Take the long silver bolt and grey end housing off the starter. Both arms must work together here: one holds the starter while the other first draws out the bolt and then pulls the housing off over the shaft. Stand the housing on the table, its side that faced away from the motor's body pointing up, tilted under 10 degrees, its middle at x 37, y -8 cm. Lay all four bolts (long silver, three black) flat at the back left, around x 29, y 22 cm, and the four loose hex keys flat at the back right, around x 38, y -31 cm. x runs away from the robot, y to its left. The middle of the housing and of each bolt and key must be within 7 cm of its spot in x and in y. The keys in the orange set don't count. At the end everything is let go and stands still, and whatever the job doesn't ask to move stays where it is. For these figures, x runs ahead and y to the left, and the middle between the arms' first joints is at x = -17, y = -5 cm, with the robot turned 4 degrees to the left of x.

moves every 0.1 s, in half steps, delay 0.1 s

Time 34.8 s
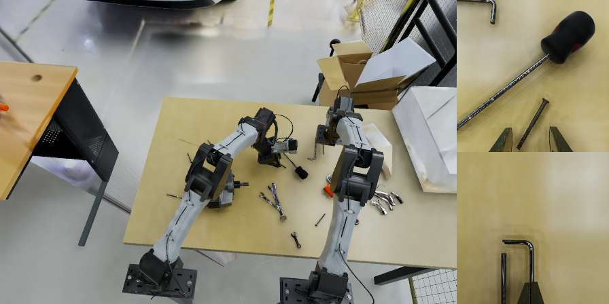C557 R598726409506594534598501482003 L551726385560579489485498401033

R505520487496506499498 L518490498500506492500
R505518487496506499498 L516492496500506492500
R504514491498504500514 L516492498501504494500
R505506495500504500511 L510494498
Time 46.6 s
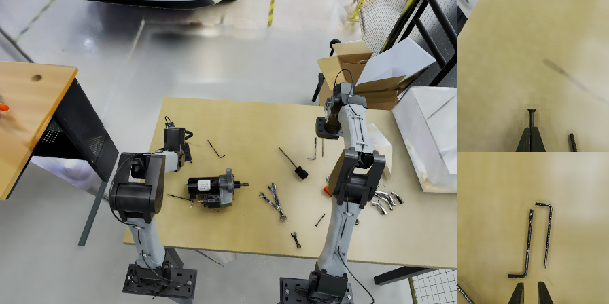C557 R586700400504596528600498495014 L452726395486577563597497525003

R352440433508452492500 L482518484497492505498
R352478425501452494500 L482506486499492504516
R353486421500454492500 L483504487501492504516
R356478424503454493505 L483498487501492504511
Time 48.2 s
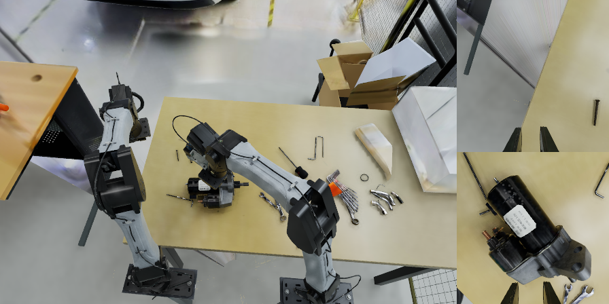C557 R486693347489597520553489584023 L420699393492595530597500524017

R353526456502460498500 L489480515502510502500
R377568489502466498500 L497488507502506502500
R401604516501470496500 L497490505
R423624540502474498500 L497490505
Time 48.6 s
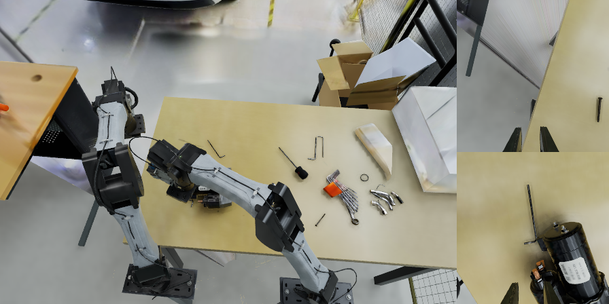C557 R464704342488598517535488593023 L419698395494595530598500521017

R436626551502476500500 L497488505
R456596541502482500500 L497490505
R468566532500486502500 L498494502
R479524523501492506500
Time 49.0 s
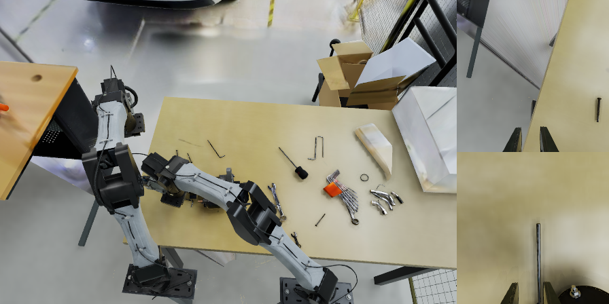C557 R458726347490598515525487596023 L419697395493595531598500520018

R482498519502496510500
R485488514502498508500
R488490511499498506500
R488490509499500506500
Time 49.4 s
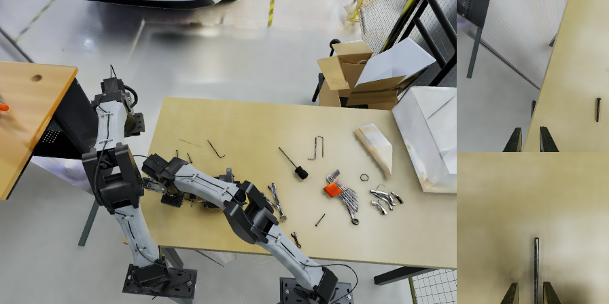C557 R457727348489598516524487596023 L419697395493595531598500520018

R490490509499500506500
R493494506
R497500505
hold
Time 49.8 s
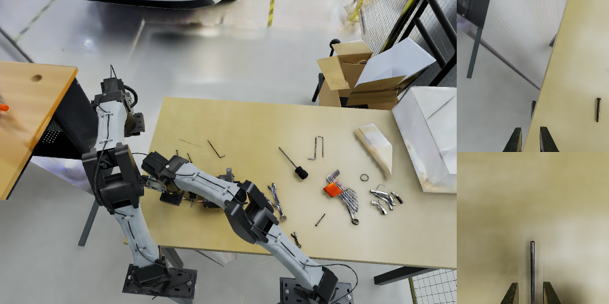C557 R455725349486598517524487596023 L419696395493595531598500520018

R502506498
R502506498
hold
hold
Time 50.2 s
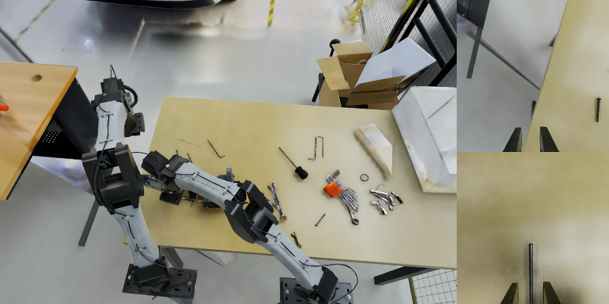C557 R455726349486598516524488596023 L419696395493595531598500520018

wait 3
R505504497
R513512495
R519520492
R522516489
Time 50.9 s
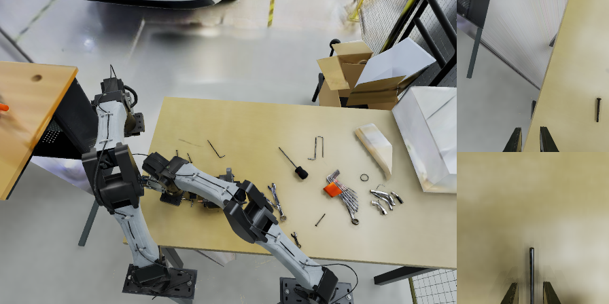C557 R455728349486598516524487596023 L419697395493595531598500520018

R524518488
R526524486
R526532486497500495500
R526540486496500493500
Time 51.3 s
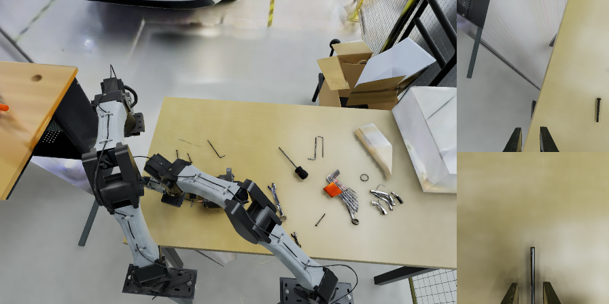C557 R455728349483597518525486596023 L419697395493595531598500520018

R526546486496500491500
R526554486496500491500
R526552486494500491500
R527552486493500489500
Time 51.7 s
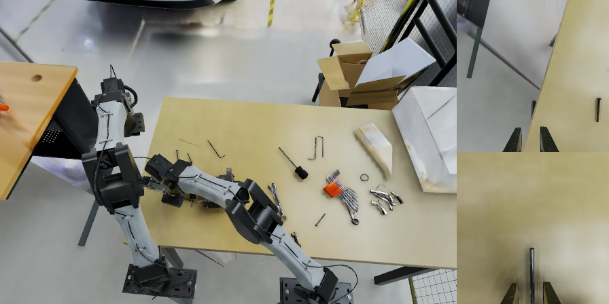C557 R455728350481596519525486596023 L419697395493595531598500520018

R529552485493500487500
R529552485493500487500
R529552485493500487477
R529552485493500487477
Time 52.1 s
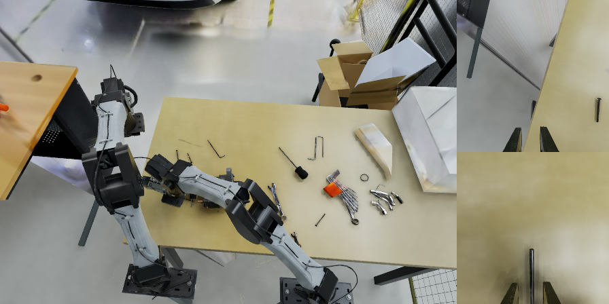C557 R455728349481596519524486596006 L419697395493595531598500520018

R528550488493500489495
R528550488495500489500
R530550487495502487500
R530550487493502487500
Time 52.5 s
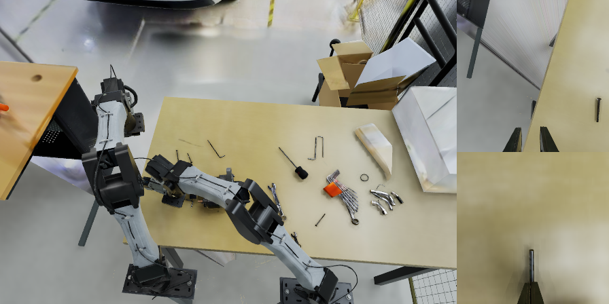C557 R455728349480596519524486596003 L419697395493595531598500520018

R516522496493502487498
R503496503493502487498
R490490490496502491498
R478488476
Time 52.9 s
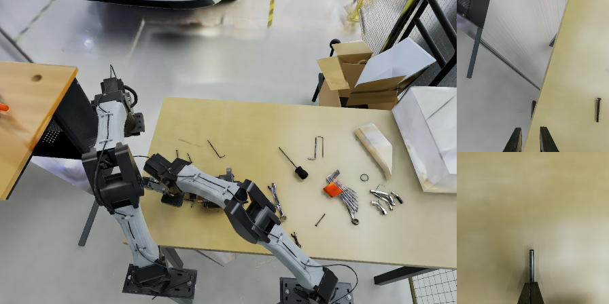C557 R455728349485598515523488597003 L419697395493595531598500520018

R478464476
R477438481
R479418488505502505498
R483408498508502508498
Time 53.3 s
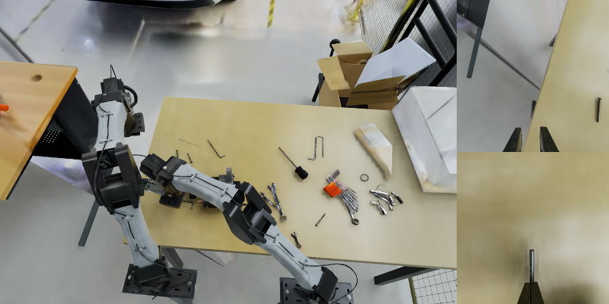C557 R455723346489599513523490597003 L419697395493595531598500520018

R487430499508504506498
R488448501508504506498
R486462501508502506498
R489470498505502505498
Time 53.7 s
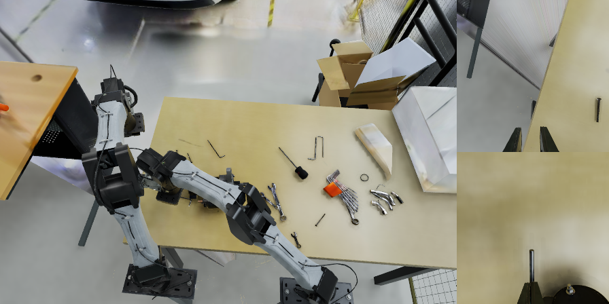C557 R455718346488598513523490597003 L419697395493595531598500520018

R489470498505502505498
R487472499505502505498
R489478498505502505498
R493482497
